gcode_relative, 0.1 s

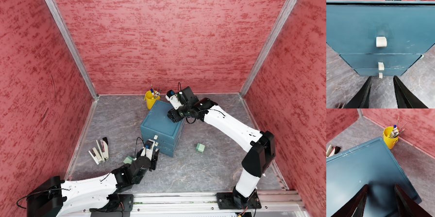R 372 -2 235, 51 40 -76, 63 -78 1, 54. L 215 103 125, 84 -39 -37, -41 -91 2, 42. Camera -141 57 880, 65 -1 -76, -2 -100 0

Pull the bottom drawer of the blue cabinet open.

T1 G91 G1 X0.0 Y0.0 Z0.0 A0.0 B0.0 C0.0 S54.5
T2 G91 G1 X-1.1 Y1.0 Z-12.8 A0.0 B0.3 C0.0 S41.4
